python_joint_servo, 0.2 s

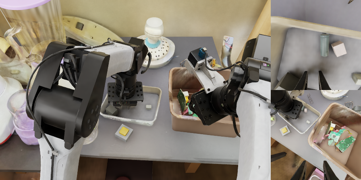R joints -23 68 59 -57 -26 -45, 272 -176 190, 49 26 -83, 46 -89 -1, 31. L joints -22 123 87 -50 -5 -24, 389 2 18, 9 6 -99, 5 -100 -5, 20. Camera -57 -20 665, 62 -2 -78, -3 -100 0
right.servo_j([-0.407, 1.195, 1.025, -1.000, -0.445, -0.788])
right.gripper.move(0.031)
left.servo_j([-0.378, 2.143, 1.514, -0.875, -0.082, -0.426])
left.gripper.move(0.020)

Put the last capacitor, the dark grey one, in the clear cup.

right.gripper.move(0.032)
left.servo_j([-0.386, 2.125, 1.497, -0.727, -0.105, -0.429])
left.gripper.move(0.021)
